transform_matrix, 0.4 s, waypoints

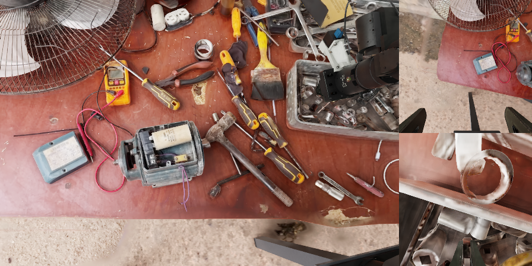R 411 -333 29, 26 0 -97, 6 -100 2, 9. L 272 358 306, 44 1 -90, 1 -100 0, 92. Camera 191 70 573, 28 -15 -95, -18 -98 10
right matrix: 0.963 0.060 0.261 0.411 0.062 -0.998 0.000 -0.333 0.261 0.016 -0.965 0.029; gripper: 0.009
left matrix: 0.896 0.009 0.444 0.272 0.007 -1.000 0.006 0.358 0.444 -0.002 -0.896 0.306; gripper: 0.092

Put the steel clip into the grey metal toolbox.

right matrix: 0.963 0.063 0.261 0.412 0.062 -0.998 0.014 -0.329 0.262 0.003 -0.965 0.028; gripper: 0.022
